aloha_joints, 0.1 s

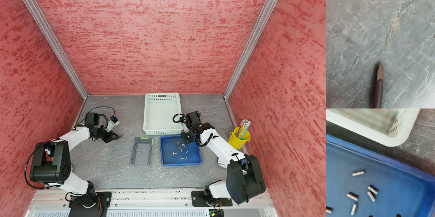R joints 19 80 55 -42 1 -8, 300 -203 102, 38 11 -92, 44 -90 7, 20. L joints 2 91 51 -26 25 36, 342 243 58, 37 -41 -83, -65 -75 8, 38. Camera -133 -58 888, 64 -1 -77, -1 -100 0
[0.030, 1.589, 0.886, -0.458, 0.436, 0.621, 0.40, 0.340, 1.393, 0.960, -0.733, 0.019, -0.131, 0.21]

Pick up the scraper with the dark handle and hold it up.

[0.034, 1.612, 0.869, -0.438, 0.467, 0.735, 0.40, 0.383, 1.366, 1.034, -0.998, -0.013, -0.172, 0.20]
